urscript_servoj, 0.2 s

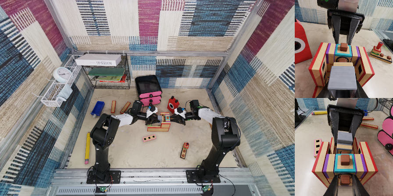R joints 2 106 66 -38 -69 -80, 340 -138 115, 3 93 -36, 100 -2 2, 23. L joints -27 114 65 13 61 26, 341 -39 111, -6 -96 -27, -99 3 13, 31. Camera -105 47 911, 63 -1 -78, -1 -100 1
servoj([0.0369, 1.8495, 1.1497, -0.6684, -1.1989, -1.3930]) # right
rq_move(188) # right
servoj([-0.4780, 1.9960, 1.1352, 0.2288, 1.0652, 0.4525]) # left
rq_move(166) # left

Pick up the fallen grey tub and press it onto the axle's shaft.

servoj([0.0414, 1.8516, 1.1518, -0.6827, -1.2021, -1.3999]) # right
rq_move(255) # right
servoj([-0.4809, 1.9903, 1.1498, 0.2300, 1.0648, 0.4559]) # left
rq_move(255) # left
